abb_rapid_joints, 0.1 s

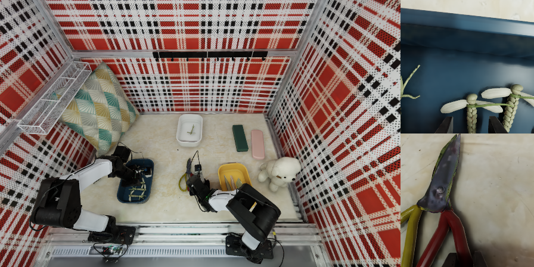R joints 52 97 33 17 22 29, 276 -50 14, 67 27 -69, 28 -96 -10, 13. L joints -1 86 44 -43 18 75, 243 249 31, 7 -30 -95, -98 -22 0, 29. Camera -72 -103 892, 61 5 -79, 8 -100 0
T_ROB_R: MoveAbsJ [52.2,97.4,32.6,17.1,21.7,28.8], vmax, fine, tool0;
T_ROB_R: g_MoveTo 13.1;
T_ROB_L: MoveAbsJ [-1.1,85.9,44.1,-43.3,17.5,75.5], vmax, fine, tool0;
T_ROB_L: g_MoveTo 28.9;

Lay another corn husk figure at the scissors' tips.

T_ROB_R: g_MoveTo 0.0;
T_ROB_L: MoveAbsJ [-1.1,86.9,43.0,-40.4,17.4,75.5], vmax, fine, tool0;
